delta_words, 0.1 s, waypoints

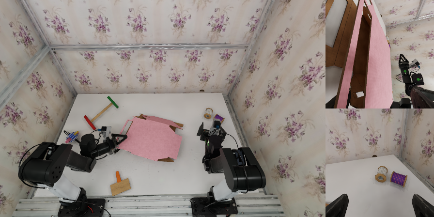R 272 748 507, 21 11 97, 98 4 -22, 92. L -203 786 437, 82 22 53, 30 -95 -8, 86. Camera 885, 1 76 65, 100 -1 0

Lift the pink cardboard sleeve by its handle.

L left 1 tipaway 0 close 41
